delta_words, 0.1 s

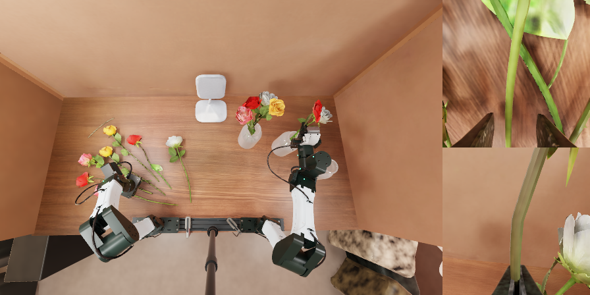R 366 696 270, 6 8 99, 98 -21 -5, 5. L -385 975 37, -1 100 2, 41 -1 91, 33. Camera 998, 4 97 24, 100 -4 0

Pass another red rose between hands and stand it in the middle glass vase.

R right 1 down 58 near 4 tipnear 5 tipleft 1 close 5 L right 7 down 9 near 9 tipnear 1 tipright 1 open 1
